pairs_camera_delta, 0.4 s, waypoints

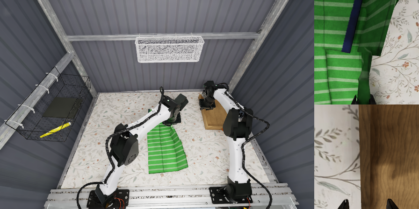R 344 33 951, 2 48 88, 100 3 -3, 40. L 85 105 781, 9 37 92, 99 -10 -6, 11. Camera 794, -1 -64 -77

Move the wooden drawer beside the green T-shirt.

R: position x=+1 y=+7 z=+7 rotation rx=-0.9 ry=+0.0 rz=-0.1 grip=-40 | L: position x=-16 y=-19 z=-16 rotation rx=+2.8 ry=+15.9 rz=-12.1 grip=-11
